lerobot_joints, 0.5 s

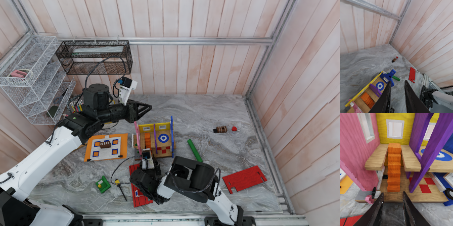R joints 69 124 49 43 58 27, 291 33 36, 96 9 -28, 10 -99 3, 36. L joints -28 82 79 -18 30 -18, 337 19 354, 46 -83 -31, -70 -56 45, 28. Camera -124 -62 877, 64 -1 -77, -1 -100 0
{"right_j1.pos": 68.8, "right_j2.pos": 123.8, "right_j3.pos": 48.8, "right_j4.pos": 42.5, "right_j5.pos": 58.4, "right_j6.pos": 26.6, "right_grip.pos": 38, "left_j1.pos": -28.3, "left_j2.pos": 82.4, "left_j3.pos": 79.1, "left_j4.pos": -18.3, "left_j5.pos": 30.0, "left_j6.pos": -17.6, "left_grip.pos": 30}

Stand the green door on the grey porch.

{"right_j1.pos": 70.3, "right_j2.pos": 119.9, "right_j3.pos": 48.3, "right_j4.pos": 38.1, "right_j5.pos": 60.3, "right_j6.pos": 29.7, "right_grip.pos": 37, "left_j1.pos": -25.6, "left_j2.pos": 74.0, "left_j3.pos": 73.4, "left_j4.pos": -35.0, "left_j5.pos": 26.4, "left_j6.pos": -23.2, "left_grip.pos": 30}
